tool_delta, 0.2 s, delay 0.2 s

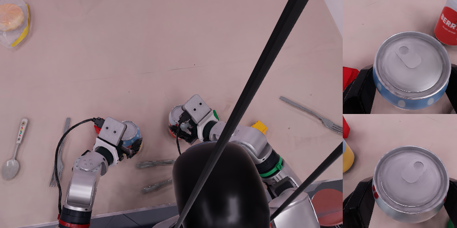R 24 844 461, -63 52 57, 67 0 74, 65. L -109 843 415, 42 50 76, 88 -2 -48, 65. Camera 906, 0 87 49, 100 0 0

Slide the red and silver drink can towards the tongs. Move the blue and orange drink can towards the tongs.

R500500500500500500519 L498499500501499501519
